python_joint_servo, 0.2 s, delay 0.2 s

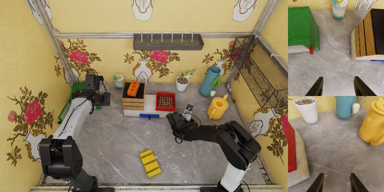R joints 36 103 51 -1 52 46, 388 -189 81, 76 -43 -49, -49 -87 1, 42. L joints -3 91 82 -44 2 -1, 421 280 215, 59 -6 -80, -5 -100 3, 49. Camera -130 61 894, 65 0 -76, 0 -100 0
right.servo_j([0.625, 1.806, 0.886, -0.012, 0.912, 0.810])
right.gripper.move(0.042)
left.servo_j([-0.054, 1.590, 1.428, -0.766, 0.026, -0.021])
left.gripper.move(0.049)

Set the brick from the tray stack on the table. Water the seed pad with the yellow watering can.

right.servo_j([0.523, 1.669, 0.817, -0.056, 0.965, 0.814])
right.gripper.move(0.048)
left.servo_j([-0.208, 1.578, 1.474, -0.702, -0.057, -0.080])
left.gripper.move(0.058)
